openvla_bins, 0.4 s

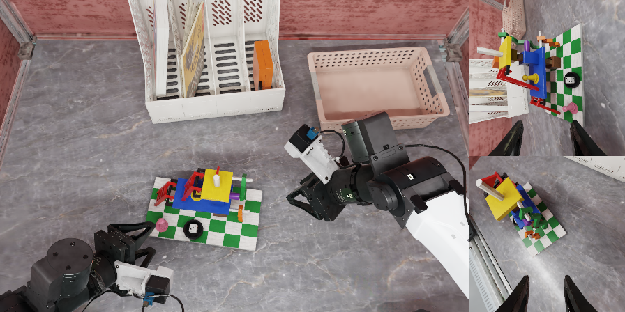R 118 65 706, -57 16 80, 64 -53 56, 38. L -154 151 705, 57 -32 76, -9 89 44, 52. Camera 847, -1 -42 -91

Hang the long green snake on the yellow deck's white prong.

done
